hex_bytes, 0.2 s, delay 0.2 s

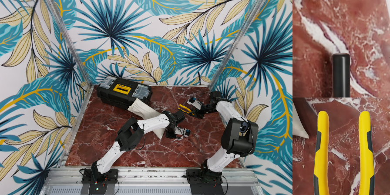R 327 750 478, -56 77 31, 51 2 86, 41. L 202 838 336, 32 94 -9, -24 -1 -97, 12. Camera 868, 1 78 63, 100 -2 0

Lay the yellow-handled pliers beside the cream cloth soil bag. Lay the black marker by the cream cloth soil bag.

800800800800800800FFF8027FA7FC800800800FFF
